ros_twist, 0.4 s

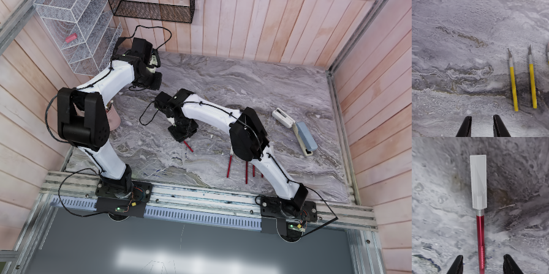R 226 112 39, -1 -1 -100, 69 -72 0, 34. L 405 260 142, 48 -4 -88, -11 -99 -1, 21. Camera -192 -1 850, 47 3 -88, 11 -99 2

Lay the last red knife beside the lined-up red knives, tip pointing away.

right_twist: {linear: {x: -0.004, y: 0.006, z: -0.012}, angular: {x: 0.00, y: 0.00, z: 0.01}}
right_gripper: {position: 0.035}
left_twist: {linear: {x: 0.000, y: 0.000, z: 0.000}, angular: {x: 0.00, y: 0.00, z: 0.00}}
left_gripper: {position: 0.021}
